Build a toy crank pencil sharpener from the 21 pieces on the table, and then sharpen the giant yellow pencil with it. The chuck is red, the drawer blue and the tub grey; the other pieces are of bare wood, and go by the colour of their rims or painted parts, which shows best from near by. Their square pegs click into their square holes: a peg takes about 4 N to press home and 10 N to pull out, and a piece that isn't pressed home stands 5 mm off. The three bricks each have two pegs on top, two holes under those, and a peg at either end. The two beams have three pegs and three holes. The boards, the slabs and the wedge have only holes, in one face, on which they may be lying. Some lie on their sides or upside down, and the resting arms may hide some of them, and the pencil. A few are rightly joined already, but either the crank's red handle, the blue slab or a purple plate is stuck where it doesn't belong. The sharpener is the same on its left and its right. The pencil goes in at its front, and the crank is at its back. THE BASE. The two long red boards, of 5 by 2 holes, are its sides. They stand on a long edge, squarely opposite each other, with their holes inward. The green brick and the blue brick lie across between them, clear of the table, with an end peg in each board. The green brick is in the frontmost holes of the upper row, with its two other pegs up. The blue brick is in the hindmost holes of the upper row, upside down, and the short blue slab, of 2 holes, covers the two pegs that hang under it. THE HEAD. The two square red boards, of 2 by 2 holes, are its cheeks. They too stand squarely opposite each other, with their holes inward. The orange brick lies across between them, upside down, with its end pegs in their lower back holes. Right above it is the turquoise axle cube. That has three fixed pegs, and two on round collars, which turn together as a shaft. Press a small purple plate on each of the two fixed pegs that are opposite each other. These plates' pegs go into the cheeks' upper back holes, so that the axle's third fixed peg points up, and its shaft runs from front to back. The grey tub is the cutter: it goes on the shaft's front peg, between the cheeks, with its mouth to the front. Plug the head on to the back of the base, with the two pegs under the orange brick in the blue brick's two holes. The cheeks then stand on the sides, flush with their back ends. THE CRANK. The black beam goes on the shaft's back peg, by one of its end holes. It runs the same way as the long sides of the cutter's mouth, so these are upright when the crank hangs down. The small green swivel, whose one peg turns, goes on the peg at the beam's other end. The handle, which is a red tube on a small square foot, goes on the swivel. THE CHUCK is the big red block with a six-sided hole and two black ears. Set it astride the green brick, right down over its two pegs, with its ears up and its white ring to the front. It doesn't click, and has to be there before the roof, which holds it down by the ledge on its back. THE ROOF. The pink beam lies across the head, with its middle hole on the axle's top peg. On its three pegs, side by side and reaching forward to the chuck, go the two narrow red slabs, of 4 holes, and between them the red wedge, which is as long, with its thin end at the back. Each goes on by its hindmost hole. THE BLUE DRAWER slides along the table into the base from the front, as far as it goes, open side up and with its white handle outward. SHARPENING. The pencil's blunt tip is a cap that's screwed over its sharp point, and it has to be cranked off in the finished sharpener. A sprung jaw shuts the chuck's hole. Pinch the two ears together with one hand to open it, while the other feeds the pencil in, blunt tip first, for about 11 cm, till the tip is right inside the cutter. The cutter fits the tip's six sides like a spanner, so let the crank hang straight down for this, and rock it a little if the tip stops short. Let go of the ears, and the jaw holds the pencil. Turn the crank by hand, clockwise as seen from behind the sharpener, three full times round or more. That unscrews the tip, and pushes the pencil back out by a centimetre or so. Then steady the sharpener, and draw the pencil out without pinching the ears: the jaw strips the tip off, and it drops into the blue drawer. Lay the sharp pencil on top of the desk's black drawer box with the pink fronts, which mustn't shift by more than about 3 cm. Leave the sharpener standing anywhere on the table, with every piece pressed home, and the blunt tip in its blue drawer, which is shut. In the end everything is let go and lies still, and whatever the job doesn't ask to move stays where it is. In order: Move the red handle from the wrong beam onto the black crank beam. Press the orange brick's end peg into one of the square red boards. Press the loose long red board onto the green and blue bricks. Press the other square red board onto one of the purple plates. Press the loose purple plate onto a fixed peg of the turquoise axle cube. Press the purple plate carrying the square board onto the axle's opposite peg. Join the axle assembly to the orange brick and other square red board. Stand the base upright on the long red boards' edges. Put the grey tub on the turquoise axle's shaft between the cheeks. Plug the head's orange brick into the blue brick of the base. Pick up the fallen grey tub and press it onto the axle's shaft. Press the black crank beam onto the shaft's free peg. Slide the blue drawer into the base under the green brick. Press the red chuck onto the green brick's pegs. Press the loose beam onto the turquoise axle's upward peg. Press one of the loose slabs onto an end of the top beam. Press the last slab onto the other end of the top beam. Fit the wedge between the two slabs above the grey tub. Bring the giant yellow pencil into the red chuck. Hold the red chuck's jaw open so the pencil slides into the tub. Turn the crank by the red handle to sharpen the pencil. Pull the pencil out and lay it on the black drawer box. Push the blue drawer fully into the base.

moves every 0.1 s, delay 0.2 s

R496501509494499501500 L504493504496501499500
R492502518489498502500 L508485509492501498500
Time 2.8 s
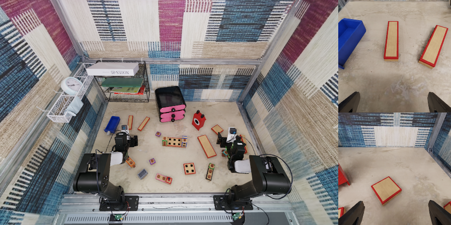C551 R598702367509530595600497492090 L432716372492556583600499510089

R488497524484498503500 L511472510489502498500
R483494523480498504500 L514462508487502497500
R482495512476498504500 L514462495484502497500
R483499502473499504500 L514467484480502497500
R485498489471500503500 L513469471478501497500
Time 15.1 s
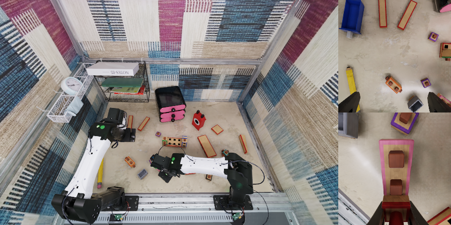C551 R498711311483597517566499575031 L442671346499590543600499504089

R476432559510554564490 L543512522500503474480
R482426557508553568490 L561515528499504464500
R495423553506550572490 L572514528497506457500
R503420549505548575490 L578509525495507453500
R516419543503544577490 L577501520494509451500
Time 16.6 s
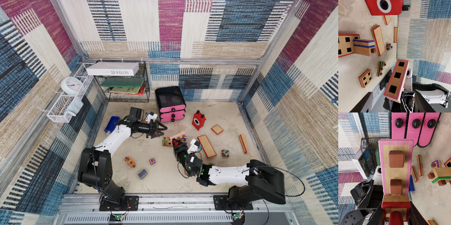C551 R511679341453509588503600491030 L499677355595531501531405507054

R512474503503505515490 L520495493497505491500
R509476502503504512490 L511497497498503495500
R509477502503503511490 L505499498498502496500
R505481501503502509490 L501500498498501497500
R502485499502500507490 L500502497498502498500
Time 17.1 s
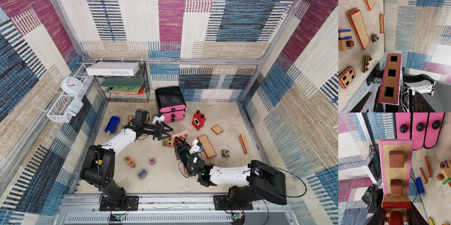C551 R513676342456504590492599492030 L508675351598518492519402510054

R502485499502500507490 L500498495499502498500
R503486499502500506490 L500493494500503497500
R503486500502500506490 L500493494500503497500
R503486500502501506490 L500493494500503497500
R503486500502501506490 L500494494500503498500
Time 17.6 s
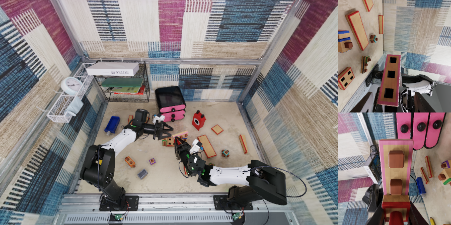C551 R513676342456503590491599492030 L508675352598518493518402511054

R503485500502501506490 L500494494500503498500
R503485500502500506490 L500494494500503498500
R503486499502500506490 L500494494500503498500
R503486499502500506490 L500494494501503498500
R503486500502501506490 L500494494501503498500
R503485500502501506490 L500494495501502498500
R503485500502501506490 L500495496
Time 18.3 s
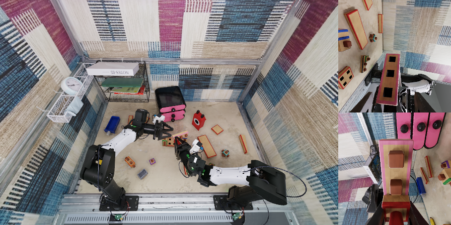C551 R513676342456503590491599492031 L508674351598517492518402511054

R503485500502500506490 L500495496
R503485500502500506490 L500495496
R502485499502500506490 L500495496
R503485500502501506490 L500495496
R503485500502501506490 L500495496
R503485500502501507490 L500495496
R503485500502500507490 L499496497
R503485500502500506490 L499497497
R503485500502500506490 L499498498
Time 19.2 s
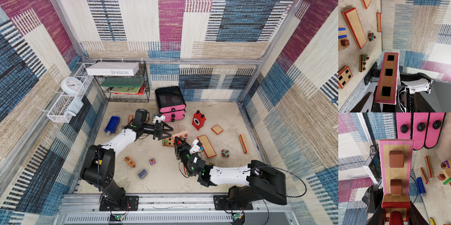C551 R513676342456503590491599492031 L508674351598516491517402511054

R503485500502501506490 L499498498
R503485500502501506490 L499499498
R503485500502501506490 L499499499
R503485500502500506490 L499499499
R503485500502500506490 L499499499
R503485500502500506490
R503485500502501506490
R503485500502501506490
R503486500502501506490
R503486500502500506490
R502485499502500506490
R502486499502500506490
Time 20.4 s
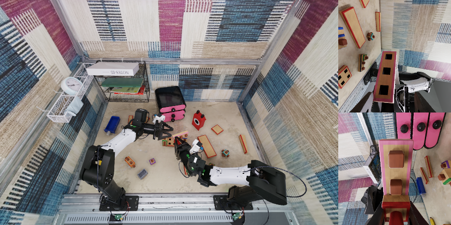C551 R513676342456503590491599492031 L508673350598515490516402510054

R503486500502501506490
R503486500502501506490
R503486500502501506490
R502486500502500506490
R502486500502500506490
R502487499502500506490
R502488500502500505490
R502489500502500505490
R502490500501500505490
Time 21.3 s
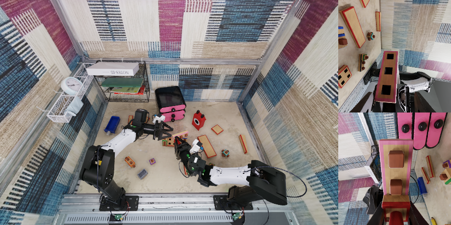C551 R513675342456502590490599492031 L508673350598515490516402510054

R503490500501501504490
R503491500501501504490
R502491500501501504490
R502491499501500504490
R502491500501500504490
R502491499501500504490
R502491499501500504490
R502491500501500504490
R502491500501500504490
R502491500501500504490
R502491500501501504490
R502491500501501504490
R502492500501500503490
R502493500501500503490
R502493500501500503490
R502494500
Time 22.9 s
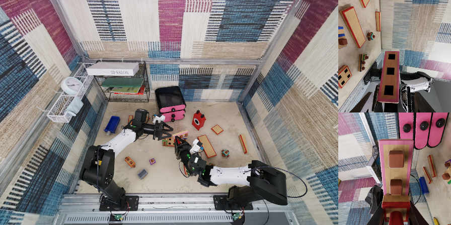C551 R513674342456501590488599493031 L508673350598515490516402510054

R502494500
R502494500
R502495500
R501496500
R501497500
R501497500 L507503497500502498500
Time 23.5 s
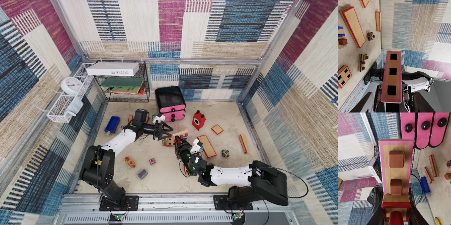C551 R514673342456500590487599493031 L508673350598515490516402510054

R501497500 L513507494500503496500
R501498500 L519506494500503497500
R501498500 L523503497500502497500
L522500503
R501498500 L520505506
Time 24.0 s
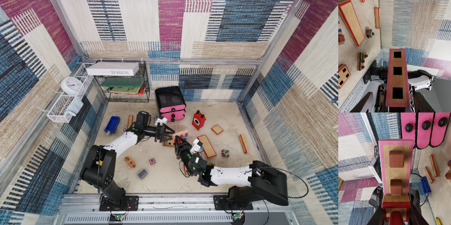C551 R514673342456500590486599493031 L511674347598513487514401509054

R501498500 L516508508498497501500
L513508509498496502500
L508508509498496502500
L505508509498496502500
L504508509498496502500
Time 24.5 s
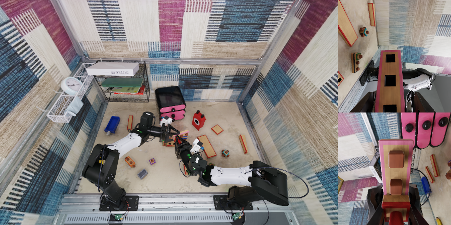C551 R514673342456500590486599494031 L517673346598511485512401507054

L504508509497497502500
L504508508497497501500
L503508508498497501500
L503508507498497501500
L503509507498497502500
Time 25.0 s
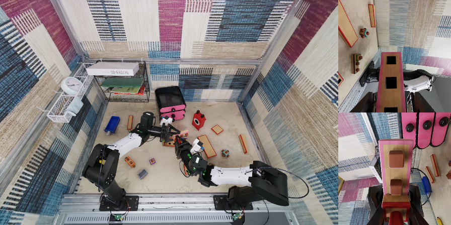C551 R514673342456499590486599494031 L518673346598511486512401508054

L503509507497498502500
L503508507498498502500
L503508507498498502500
L503508507498498502500
L503508507498498502500
L503508507498498502500
L503506506498498502500
L503502505
